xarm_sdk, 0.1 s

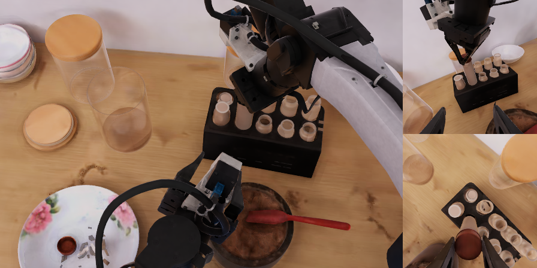R 441 -94 183, 36 19 -91, 44 -90 -1, 31. L 312 -21 191, 84 -51 -19, -54 -81 -23, 54. Camera 41 42 799, 48 -7 -88, -14 -99 0
right.set_servo_cartesian([441.4, -93.6, 182.7, -179.5, -24.1, 25.9])
right.set_gripper_position(288)
left.set_servo_cartesian([311.7, -21.4, 191.0, -129.1, -72.9, -83.1])
left.set_gripper_position(500)

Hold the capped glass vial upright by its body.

right.set_servo_cartesian([445.5, -90.5, 228.2, -179.8, -25.8, 24.5])
right.set_gripper_position(165)
left.set_servo_cartesian([311.7, -21.3, 191.0, -129.0, -72.9, -83.2])
